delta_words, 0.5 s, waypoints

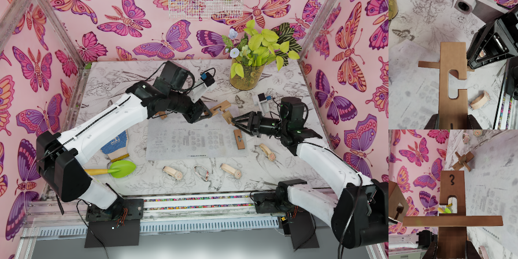R 152 646 388, -89 31 33, 38 91 17, 27. L 46 587 392, 74 65 17, 44 -28 -85, 27. Camera 825, 1 88 48, 100 -1 0

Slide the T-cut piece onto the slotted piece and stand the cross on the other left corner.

R close 12 L right 18 up 5 near 2 cw 1 tipright 3 close 12
